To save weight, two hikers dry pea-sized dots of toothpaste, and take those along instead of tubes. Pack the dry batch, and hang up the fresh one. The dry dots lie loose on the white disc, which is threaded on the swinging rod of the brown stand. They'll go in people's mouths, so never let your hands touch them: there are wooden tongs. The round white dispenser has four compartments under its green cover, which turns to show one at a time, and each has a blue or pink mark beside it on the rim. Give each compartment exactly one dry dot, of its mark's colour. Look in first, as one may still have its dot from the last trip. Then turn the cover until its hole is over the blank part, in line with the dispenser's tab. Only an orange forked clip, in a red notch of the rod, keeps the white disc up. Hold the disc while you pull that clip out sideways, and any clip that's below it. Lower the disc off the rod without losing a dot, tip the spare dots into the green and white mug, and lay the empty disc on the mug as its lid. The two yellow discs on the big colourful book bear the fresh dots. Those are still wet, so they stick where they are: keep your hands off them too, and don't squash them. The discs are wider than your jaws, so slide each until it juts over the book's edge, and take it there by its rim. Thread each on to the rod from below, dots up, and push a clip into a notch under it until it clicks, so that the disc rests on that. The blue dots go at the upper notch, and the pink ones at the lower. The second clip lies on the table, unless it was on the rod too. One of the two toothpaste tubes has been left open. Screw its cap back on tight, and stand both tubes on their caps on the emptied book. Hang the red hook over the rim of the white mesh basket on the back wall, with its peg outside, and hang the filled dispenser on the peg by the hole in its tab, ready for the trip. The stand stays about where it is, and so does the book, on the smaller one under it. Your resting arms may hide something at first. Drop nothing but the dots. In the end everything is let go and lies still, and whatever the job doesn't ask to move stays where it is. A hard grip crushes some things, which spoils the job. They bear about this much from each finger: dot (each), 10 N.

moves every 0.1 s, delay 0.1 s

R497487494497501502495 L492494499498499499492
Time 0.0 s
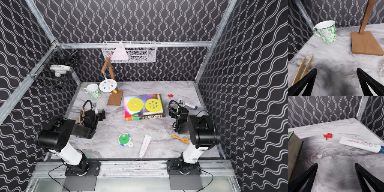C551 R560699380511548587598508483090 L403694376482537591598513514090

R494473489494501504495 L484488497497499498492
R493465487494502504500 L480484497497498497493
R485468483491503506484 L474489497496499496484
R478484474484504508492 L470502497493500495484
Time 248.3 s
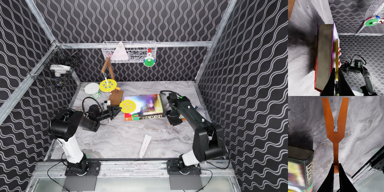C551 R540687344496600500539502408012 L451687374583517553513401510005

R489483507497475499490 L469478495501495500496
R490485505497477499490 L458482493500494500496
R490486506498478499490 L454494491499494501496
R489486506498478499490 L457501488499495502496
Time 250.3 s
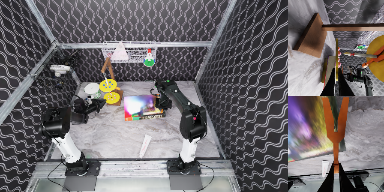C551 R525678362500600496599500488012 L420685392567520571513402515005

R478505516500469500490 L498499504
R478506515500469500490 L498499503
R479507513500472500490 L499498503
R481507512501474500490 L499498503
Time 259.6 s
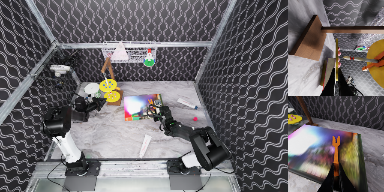C551 R515685371470550581593499536012 L420685394566520572513402515005

R474476494500496500490
R469489490499496500490
R469492490499497500490
R461489491501497501490
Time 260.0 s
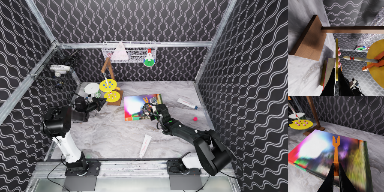C551 R506679368463550579590499543012 L420685394566520572513402515005

R470488496
R471489497502499502490
R468488496502499502490
R459486493502497502490
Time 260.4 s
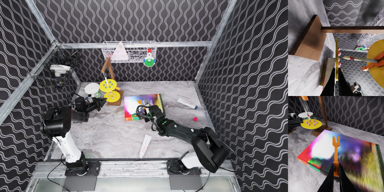C551 R496678365459550576587498548012 L420685394566520572513402515005

R467485496502498503490
R469486496502499503490
R468487495502499502490
R458487492502497502490
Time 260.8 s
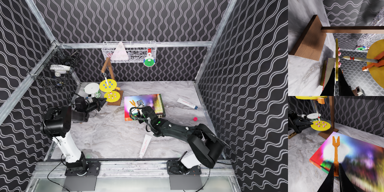C551 R485677362454549574584498554012 L420685394566520572513402515005

R467487495502498503490
R469488497502499503490
R470488498502499503490
R466487498503498503490
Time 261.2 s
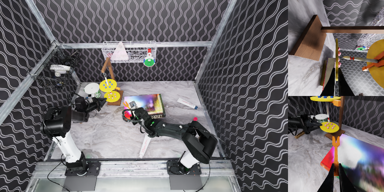C551 R474677360449549571581498559012 L420685394566520572513402515005

R469486497503498503490
R480486500502500503490
R484486506502502503490
R487487510502503503490
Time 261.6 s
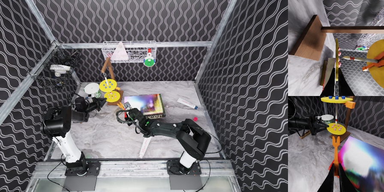C551 R466676358446548569578498562012 L420685394566520572513402515005

R487490511502502502490
R489492510501502502490
R490491509501502502490
R490490509501502502490
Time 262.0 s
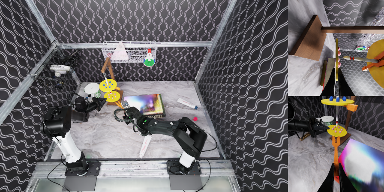C551 R463676361446548569578498562012 L420685394566520572513402515005

R490490509501502502490
R491491509
R493493506
R495493504
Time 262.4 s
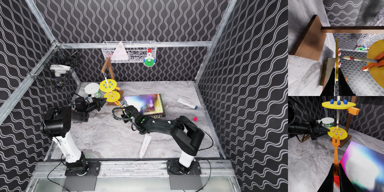C551 R460675363446547570578498562012 L420685394566520572513402515005

R497494503
R497493502
R497493502
R497493502
R498494503
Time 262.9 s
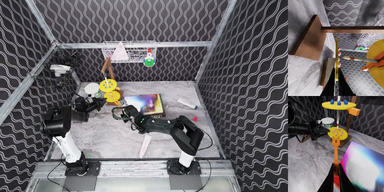C551 R459674363446547570578499562012 L420685394566520572513402515005

R500497502
hold
hold
hold
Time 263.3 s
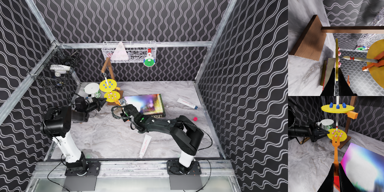C551 R459673364446546571579499561012 L420685394566520572513402515005

hold
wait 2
L497498501
L495496502
L496496502
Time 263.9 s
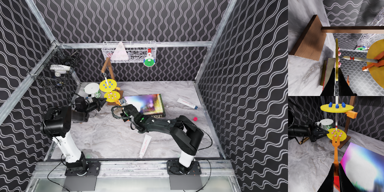C551 R459673364447546571580499561012 L420685394567520572513402515005

L496497501
L497499500
L498500499
L498500500
L497500500
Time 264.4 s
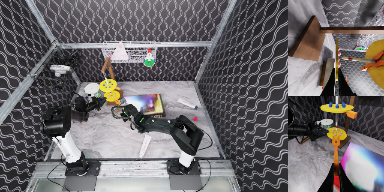C551 R459673364447546571580499561012 L420684395567519572512402515005

L498499500
L498499500
L500494500
L500489500
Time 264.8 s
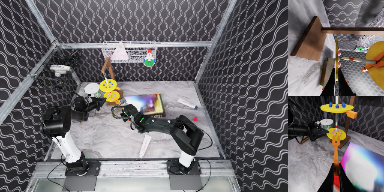C551 R459673364447546571580499561012 L419685395567520572512402516005

L500484500
L500480500
L500479500
L500481499
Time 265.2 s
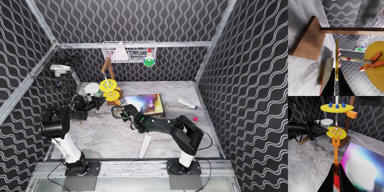C551 R459673364447546571580499561012 L419682395567520572512402516005

L500488499
L500492499
L500495499
L500496499
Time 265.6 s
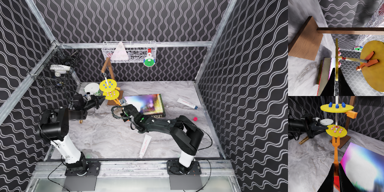C551 R459673364447546571580499561012 L419679395567521572512402517005

L500495500
L500494500
L500494500
L500495500
L500497500
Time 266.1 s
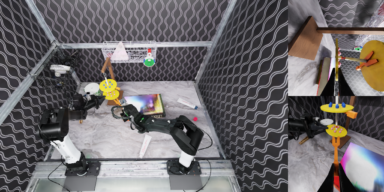C551 R459673364447546571580499561012 L419678395567520572512402516005

hold
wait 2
L500492500504500496496
L499484500507500492496
L499477499510500489496
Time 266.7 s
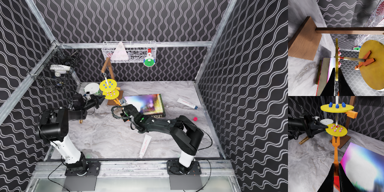C551 R459673364447546571580499561012 L419676395567518572511402514005

L500477498510500488496
L501489497506500490496
L501500497502500493496
L500509497498500495496
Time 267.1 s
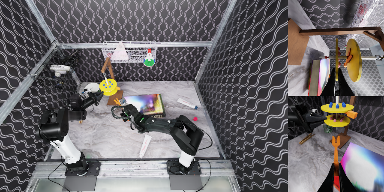C551 R459673364447546571580499561012 L419667396568503573503400501005

L500513498496500497496
R494500510 L500516498496500497496
R487499519 L500517499495499498496
R482498524 L499515499496499498496
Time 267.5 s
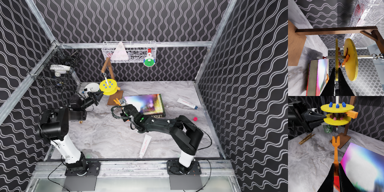C551 R458673365447546571580499561012 L419667395568501573501400500005

R485498524 L499508500
R490500519 L499502501
R495502511498499497490
R495504509498498497490
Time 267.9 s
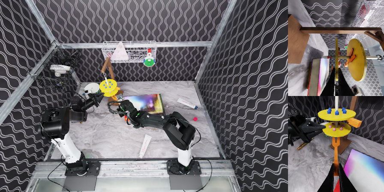C551 R453672372446544572580500560012 L419670395568502573500400503005

R496505508498498497490
R496505509498499497490
R496506508498499497490
R496505508498499497490
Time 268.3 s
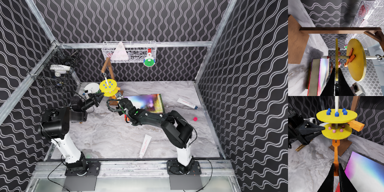C551 R451672375446545571580500560012 L419670395568502573500400503005

R496504508498499497490
R497504508498499498490
R499505505
R501505503
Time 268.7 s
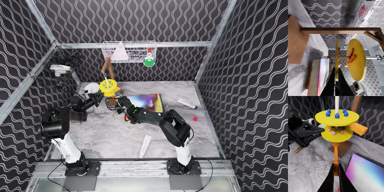C551 R449671377446545571580500560012 L419670395568502573500400503005

R501505501
R501504501
R501504501
R501504501
